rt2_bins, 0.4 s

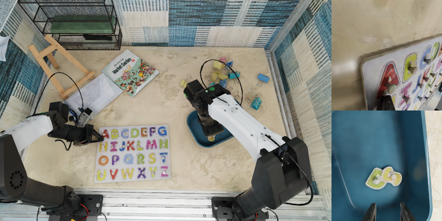R 279 -206 92, 0 -28 -96, -96 -26 7, 27. L 248 243 18, 3 -65 -76, 6 -76 65, 0. Camera 47 -41 791, 40 2 -92, 2 -100 -1

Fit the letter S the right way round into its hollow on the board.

0 128 128 127 128 128 127 177 128 128 128 128 128 128 255
